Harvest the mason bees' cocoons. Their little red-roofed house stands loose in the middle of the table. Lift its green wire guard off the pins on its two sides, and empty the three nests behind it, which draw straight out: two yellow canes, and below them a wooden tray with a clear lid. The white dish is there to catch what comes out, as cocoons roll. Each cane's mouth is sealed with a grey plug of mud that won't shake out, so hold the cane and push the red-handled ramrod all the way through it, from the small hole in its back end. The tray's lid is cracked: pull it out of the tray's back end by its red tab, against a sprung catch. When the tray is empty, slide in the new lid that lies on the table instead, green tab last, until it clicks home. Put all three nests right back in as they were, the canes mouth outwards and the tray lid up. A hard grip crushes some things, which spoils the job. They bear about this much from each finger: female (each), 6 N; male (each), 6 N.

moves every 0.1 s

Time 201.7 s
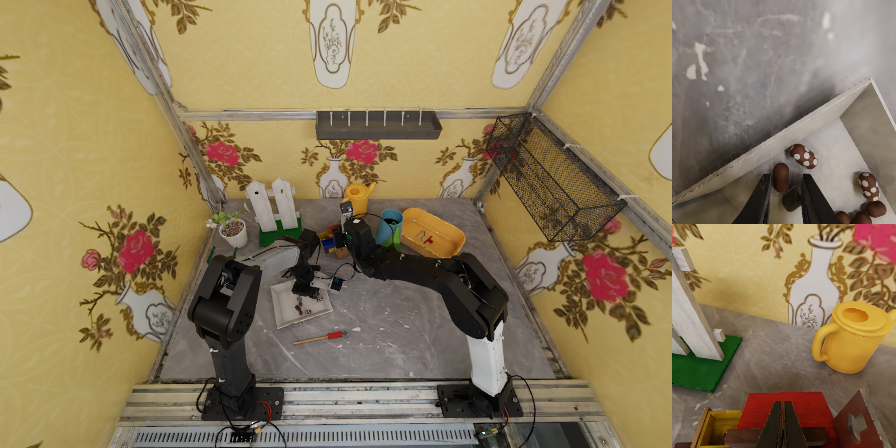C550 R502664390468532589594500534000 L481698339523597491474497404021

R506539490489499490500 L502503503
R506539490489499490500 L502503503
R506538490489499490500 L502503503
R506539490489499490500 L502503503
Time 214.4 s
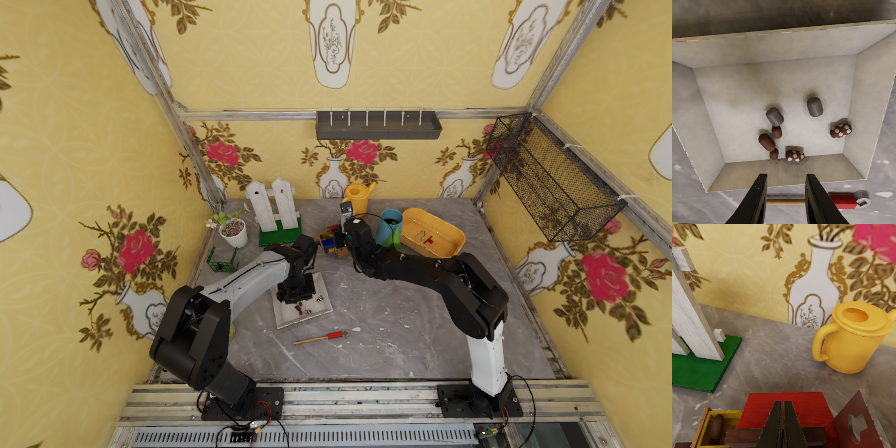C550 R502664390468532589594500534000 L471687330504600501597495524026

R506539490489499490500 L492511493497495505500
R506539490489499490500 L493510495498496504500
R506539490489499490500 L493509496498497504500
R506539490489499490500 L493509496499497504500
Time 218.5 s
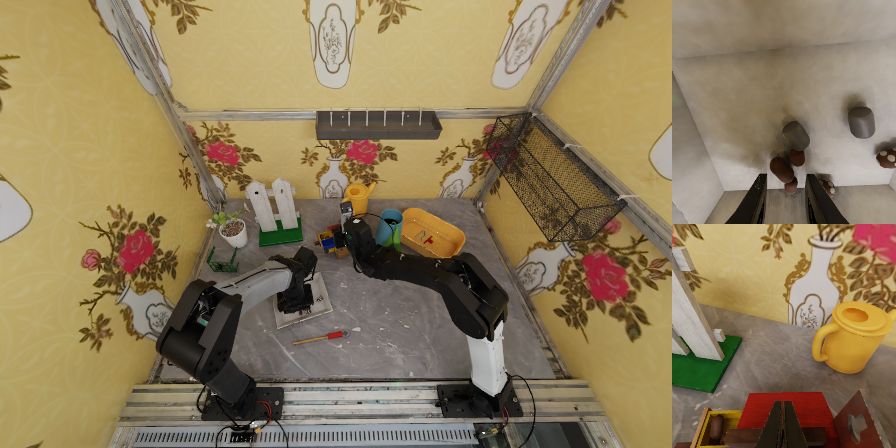C550 R502664390468532589594500534000 L468698327501600499597500522026

R506539490489499490500 L499508503
R506539490489499490500 L499508502
R506539490489499490500 L499508502
R507539490489499490500 L499507502
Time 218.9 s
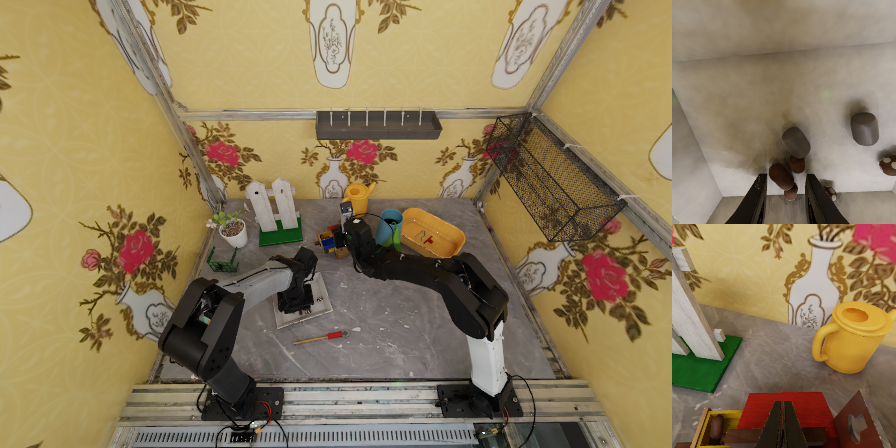C550 R502664390468532589594500534000 L468699327500600499597500522026

R507539490489499490500 L499504501
R506539490489499490500
R506539490489499490500
R506539490489499490500
R506539490489499490500 L500495500
R506539490489499490500 L501491500
R506539490489499490500 L502482501
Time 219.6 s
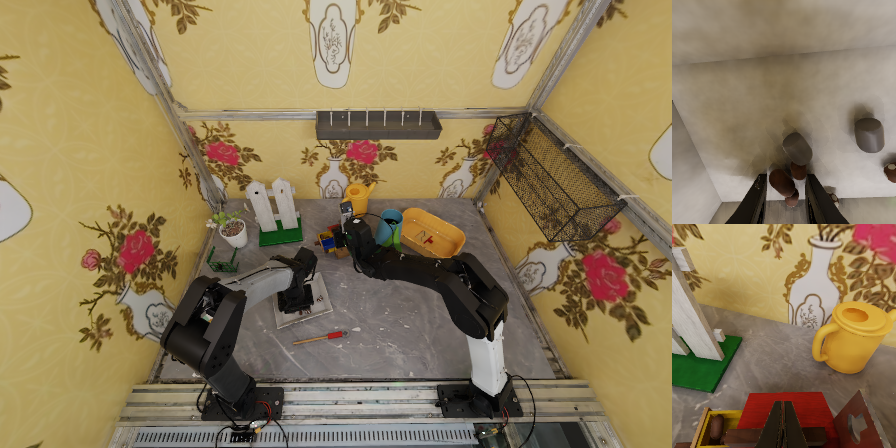C550 R502664390468532589594500534000 L468700327500600498597500522026

R506539490489499490500 L502473501
R506539490489499490500 L504464495500497500493
R506539490489499490500 L505459489501495500493
R506539490489499490500 L505470487501495500500
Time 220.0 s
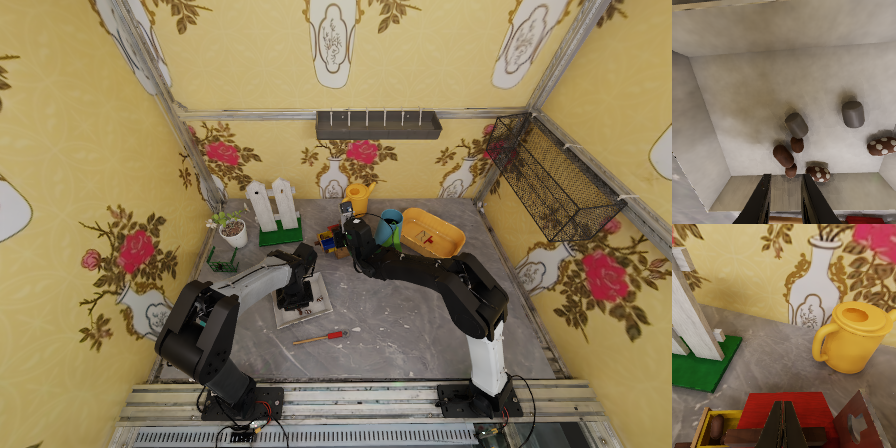C550 R502664390468532589594500534000 L468693326500600498597501524020

R506539490489499490500 L504483489500496500500
R506539490489499490500 L503494494500496500500
R506539490489499490500 L503499496500497500500
R506539490489499490500 L504502496
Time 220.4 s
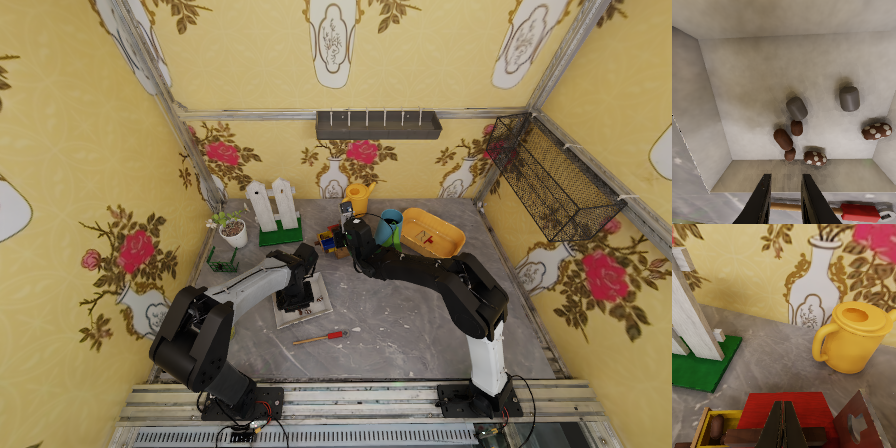C550 R502664390468532589594500534000 L469692325500600498596501527020

R506539490489499490500 L504504495
R506539490489499490500 L504503497
R506539490489499490500 L504501498
R506539490489499490500 L504499499
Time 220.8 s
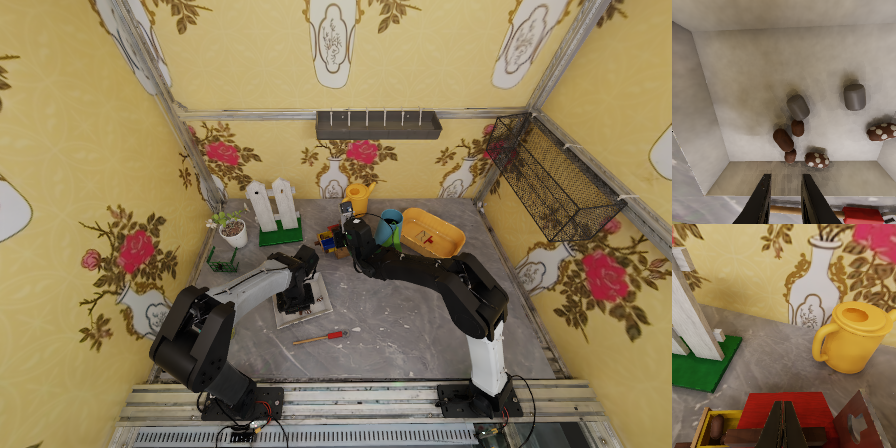C550 R502664390468532589594500534000 L469693324500600498596501527020

R507539490489499490500 L503498499
R507539490489499490500 L503498498
R506539490489499490500 L503498498
R506539490489499490500 L502498499
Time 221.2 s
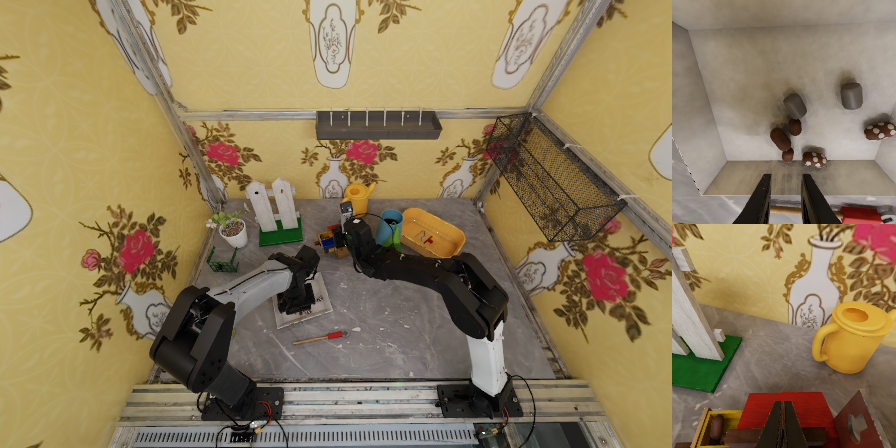C550 R502664390468532589594500534000 L470693324500600498596501527020

R506539490489499490500 L501499499
R506539490489499490500
R506539490489499490500
R506539490489499490500 L500504499
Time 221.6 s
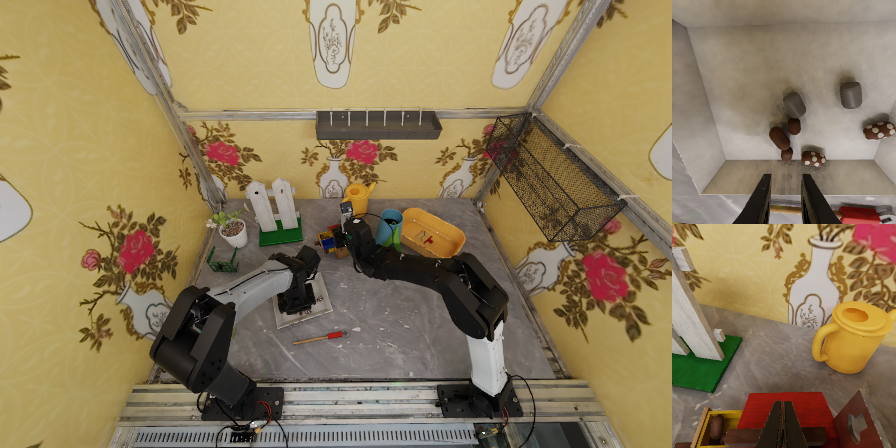C550 R502664390468532589594500534000 L470693324500600498596501528020

R506538490489499490500 L499509499500502500500
R506539490489499490500 L499510499
R506539490489499490500 L500512500
R506539490489499490500 L501512502
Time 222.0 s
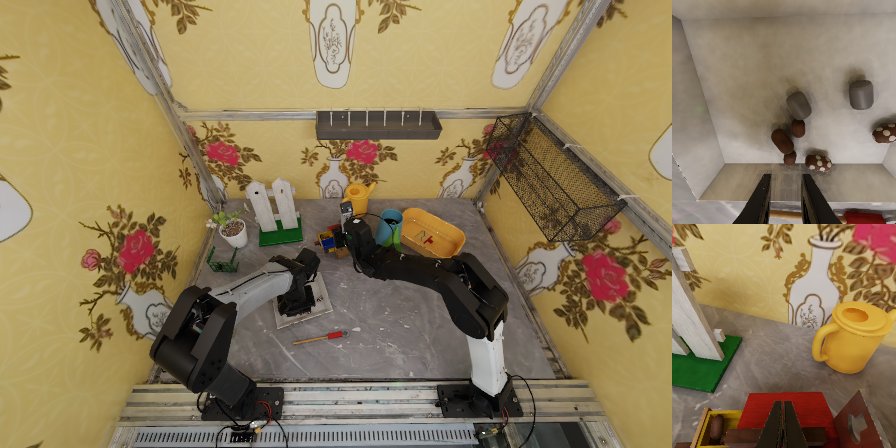C550 R502664390468532589594500534000 L470695323500600498596501528020

R506539490489499490500 L500512502
R506539490489499490500 L500512501
R506539490489499490500 L500512502
R506539490489499490500 L501512502
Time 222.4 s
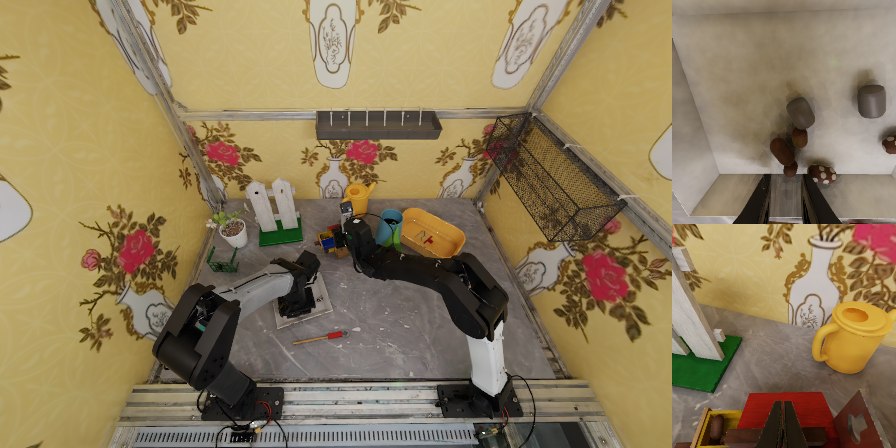C550 R502664390468532589594500534000 L469698323500600498596501528020

R506539490489499490500 L501510502
R506539490489499490500 L500507502
R506539490489499490500 L500505501
R506539490489499490500 L500504501
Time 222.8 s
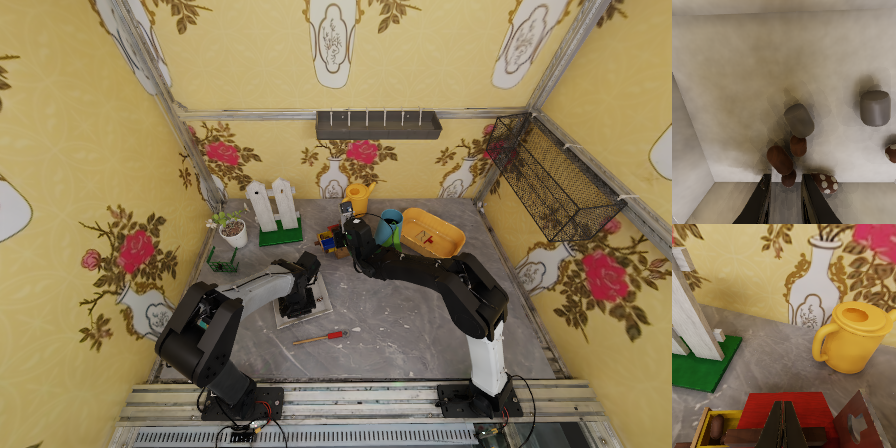C550 R502664390468532589594500534000 L470699323500600499596500528020

R506539490489499490500 L500504500
R506539490489499490500 L500503500
R506539490489499490500 L499503500
R506539490489499490500 L499502500
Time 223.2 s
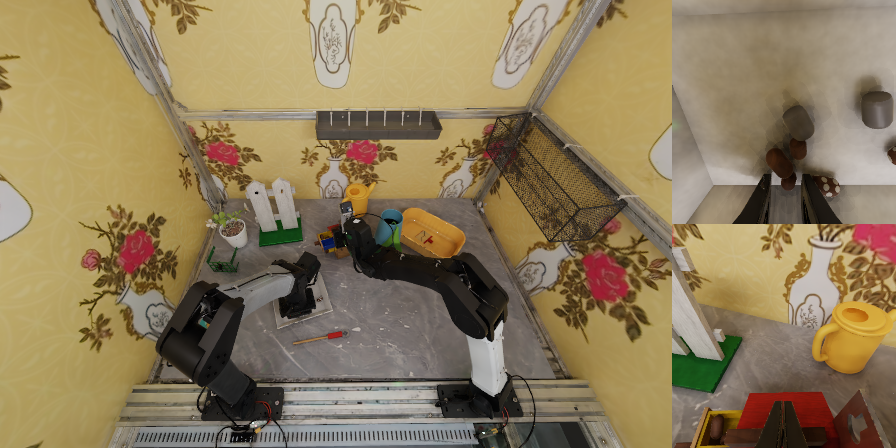C550 R502664390468532589594500534000 L470700323500600498596500527020

R507539490489499490500
R506539490489499490500
R506539490489499490500
R506539490489499490500 L500500500500500500490
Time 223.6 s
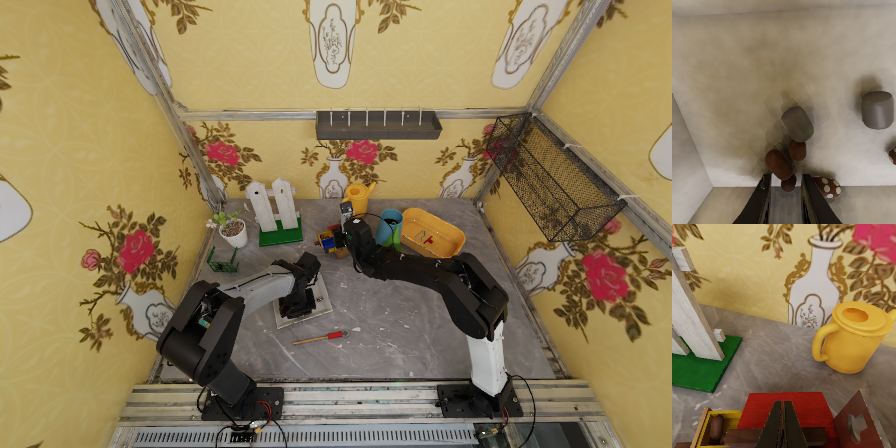C550 R502664390468532589594500534000 L470700323500600498597500526018

R506539490489499490500 L500500500500500500490
R507539490489499490500 L500500500500500500494
R506539490489499490500
R506539490489499490500
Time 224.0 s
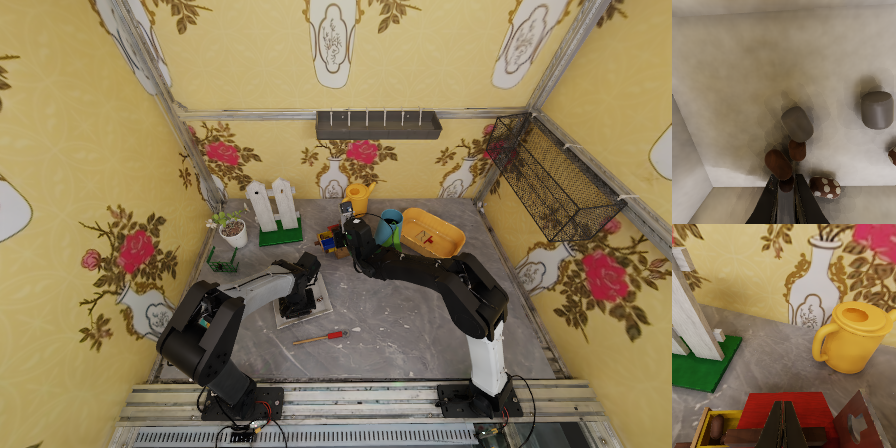C550 R502664390468532589594500534000 L470700323500600498597501526010

R506539490489499490500
R506539490489499490500 L500485500
R506539490489499490500 L500471500
R506539490489499490500 L503463506504506497500
R506538490489499490500 L506457515508512492500
R506539490489499490500 L508461523511517489500
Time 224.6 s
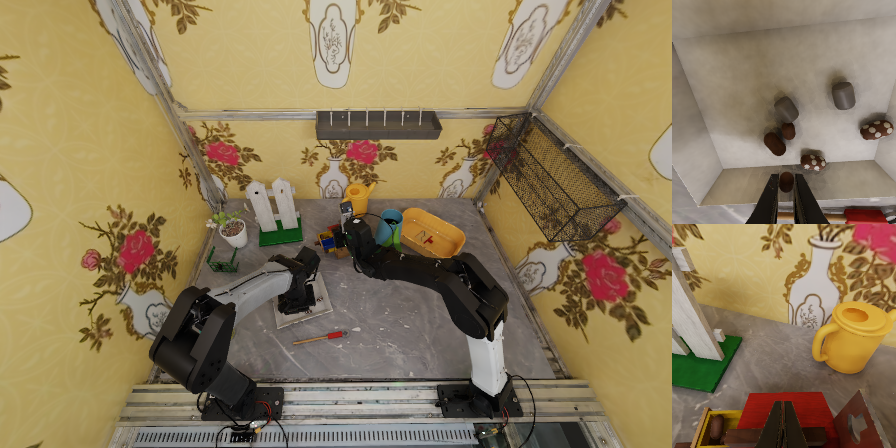C550 R502664390468532589594500534000 L470694325501600500598499522010

R506539490489499490500 L509467528511520488500
R506539490489499490500 L509471534511522487500
R507539490489499490500 L511472538512524486500
R507539490489499490500 L512471543513525485500
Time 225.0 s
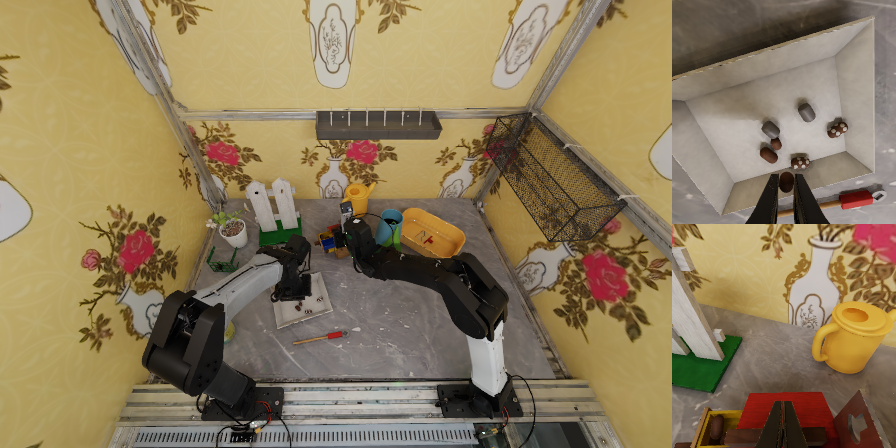C550 R502664390468532589594500534000 L471686333513599507599487501010

R506539490489499490500 L512473544513525484500
R506539490489499490500 L512475545513526484500
R506539490489499490500 L512475545514526484500
R506539490489499490500 L514473546515526484500
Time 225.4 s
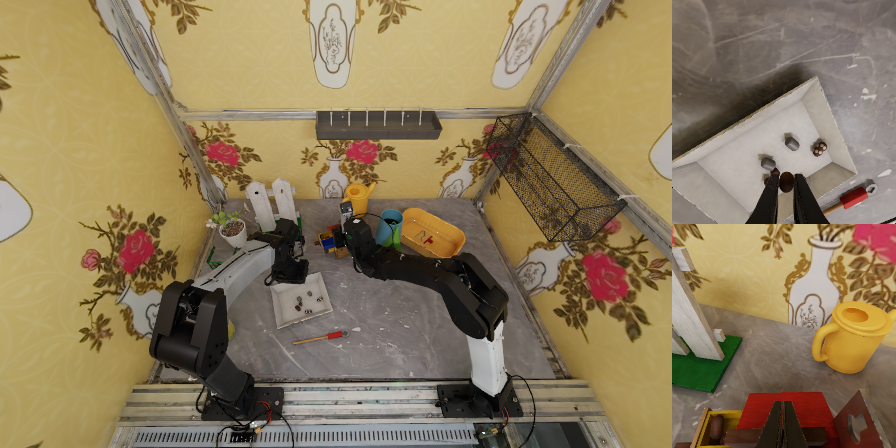C550 R502664390468532589594500534000 L471682345527596511595476478010

R506539490489499490500 L515471546515526483500
R506539490489499490500 L517470545515526483500
R506539490489499490500 L517470543515525483500
R506539490489499490500 L520471539515525483500
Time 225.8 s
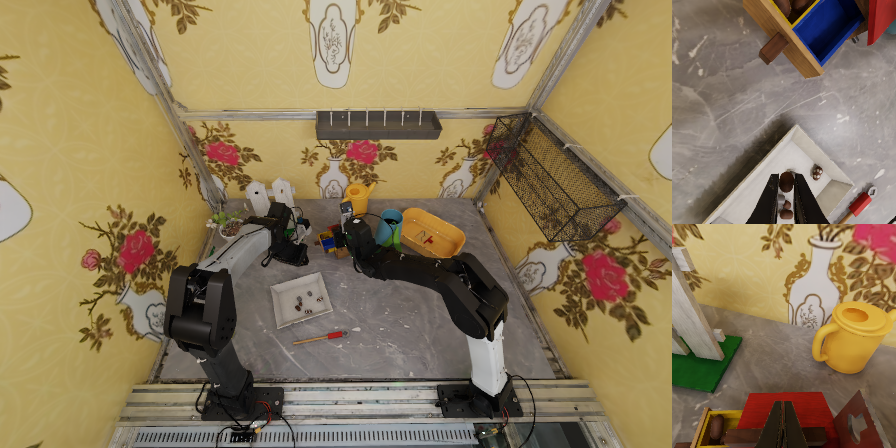C550 R502664390468532589594500534000 L473677358540590515585469458010

R506539490489499490500 L522471536515525483500
R506539490489499490500 L525472534515525483500
R506539490489499490500 L527472533515525483500
R506539490489499490500 L530474529515524483500
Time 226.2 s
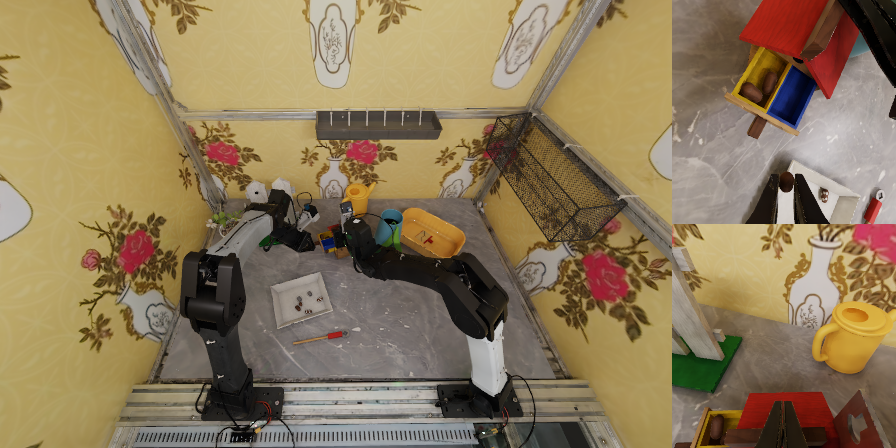C550 R502664390468532589594500534000 L480672370556582515567466434010

R506539490489499490500 L530476525514522484500
R506539490489499490500 L526479517512518486500
R506539490489499490500 L525481514511515487500
R506539490489499490500 L524482511510514488500
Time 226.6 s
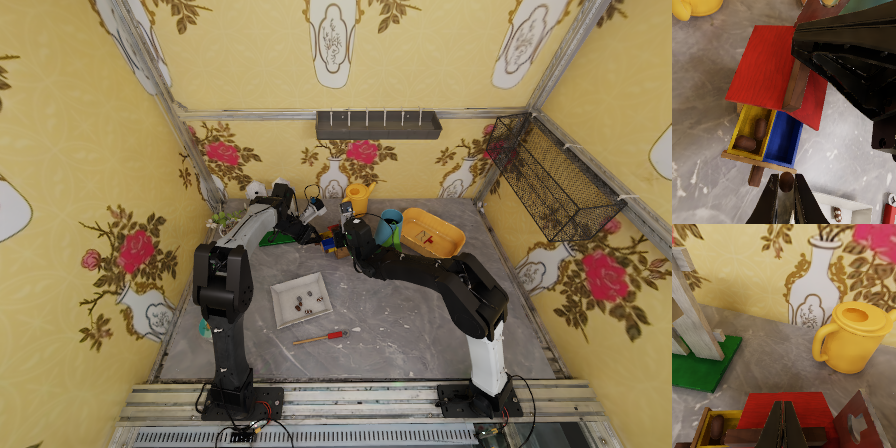C550 R502664390468532589594500534000 L485670376565575512553467422010

R506539490489499490500 L522483511509512489500
R506539490489499490500 L521484511509511490500
R507539490489499490500 L519484508507510490500
R506539490489499490500 L518486507507509490500
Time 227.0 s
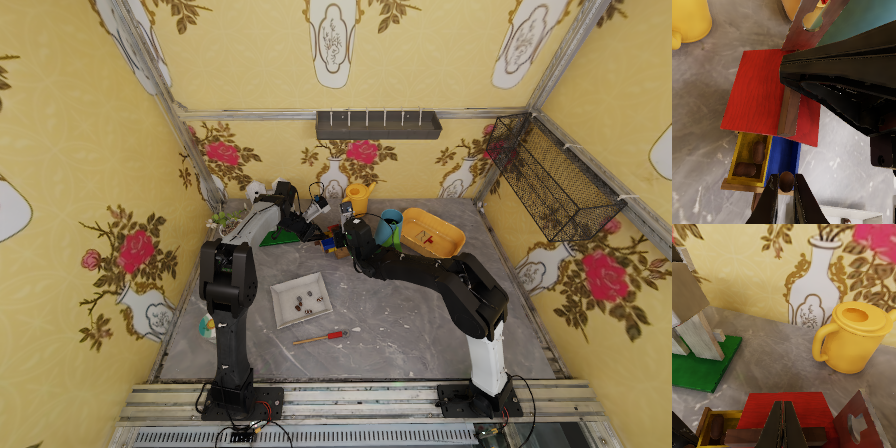C550 R502664390468532589594500534000 L488670379570571511545469416010

R506539490489499490500 L516488506507509491500
R506539490489499490500 L516490505507509491500
R507539490489499490500 L516490507508509491500
R506539490489499490500 L515488507507507491500
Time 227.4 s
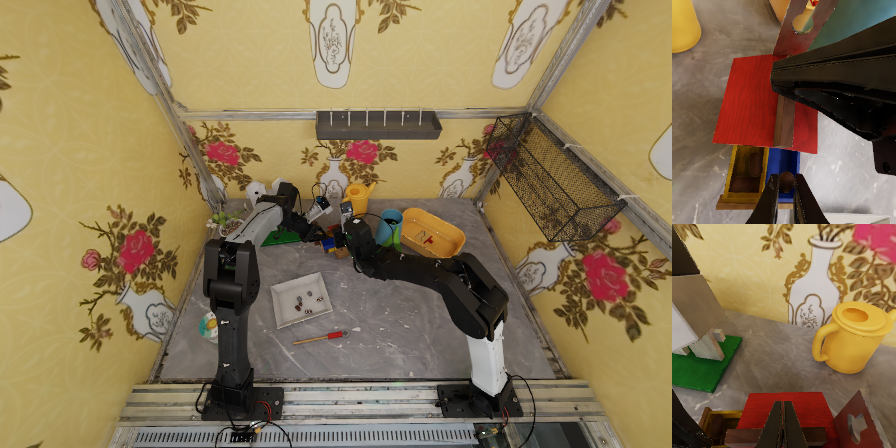C550 R502664390468532589594500534000 L490672379572569508539469413010

R506539490489499490500 L512486506506506492500
R506539490489499490500 L511484506506504493500
R506539490489499490500 L510484506505504493500
R506539490489499490500 L509485505504503494500
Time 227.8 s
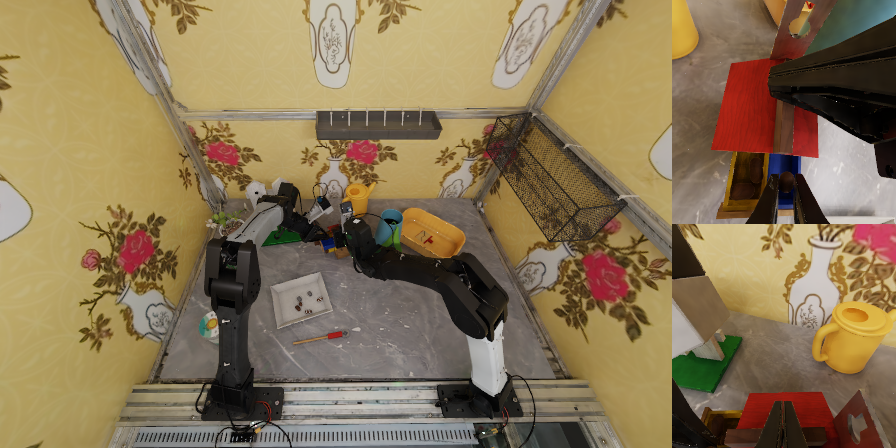C550 R502664390468532589594500534000 L491671380574567508537470412010

R506539490489499490500 L509485504504503494500
R506539490489499490500 L508488503503502495500
R506539490489499490500 L506492501502502496500
R506539490489499490500 L503495501502501498500
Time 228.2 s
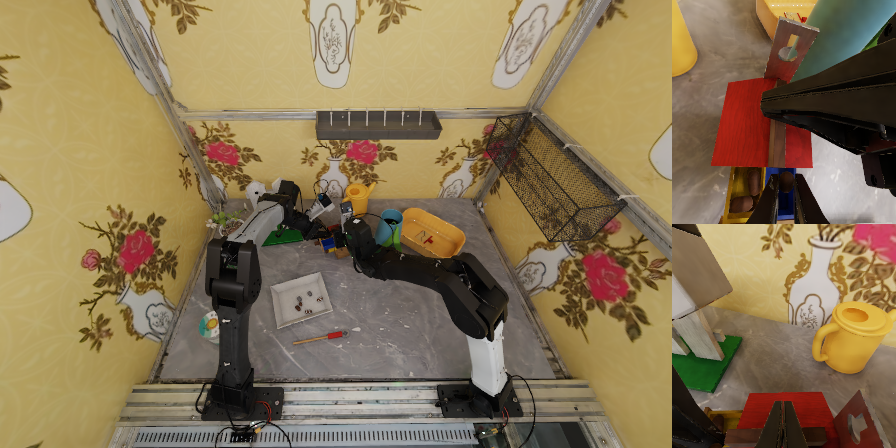C550 R502664390468532589594500534000 L493669380576564508534471411010

R506539490489499490500 L501497501
R506539490489499490500
R506539490489499490500
R507539490489499490500
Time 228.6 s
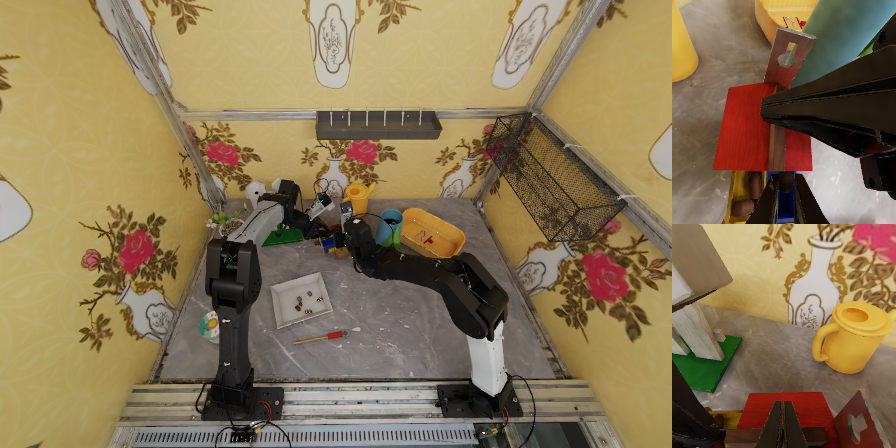C550 R502664390468532589594500534000 L493668381577563509533472410010

R506539490489499490500
R506539490489499490500 L499506500
R506539490489499490500 L499510500
R506539490489499490500 L500513499
R506539490489499490500 L499515499
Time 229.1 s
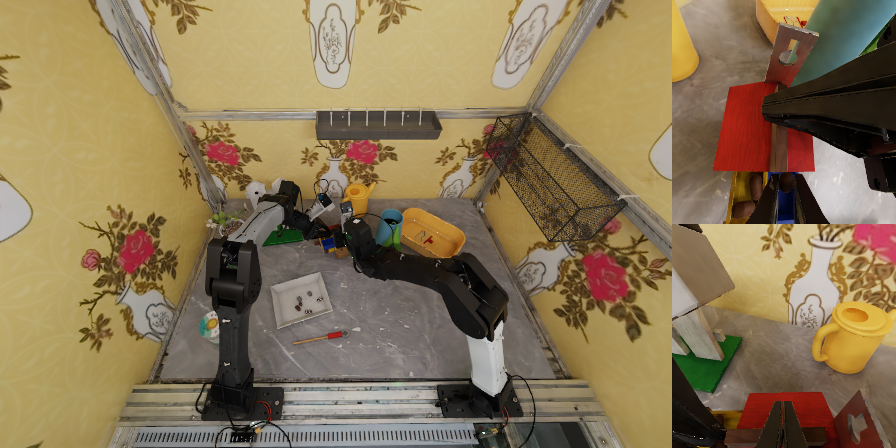C550 R502664390468532589594500534000 L493669381577563509533472410010

R506539490489499490500 L499515499
R506539490489499490500 L499514499
R506539490489499490500 L499516499
R506539490489499490500 L499516499
